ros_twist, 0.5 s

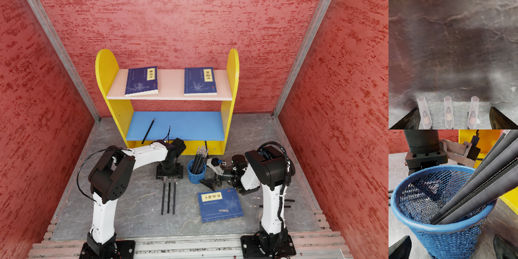R 306 -80 44, 26 93 -25, 96 -28 -4, 93. L 301 82 13, -1 0 -100, 0 -100 0, 79. Camera -125 -22 855, 66 -2 -75, -3 -100 0

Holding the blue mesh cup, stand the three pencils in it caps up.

right_twist: {linear: {x: 0.003, y: 0.006, z: 0.000}, angular: {x: 0.04, y: -0.01, z: -0.01}}
right_gripper: {position: 0.093}
left_twist: {linear: {x: 0.000, y: -0.001, z: 0.001}, angular: {x: 0.00, y: 0.00, z: 0.00}}
left_gripper: {position: 0.080}
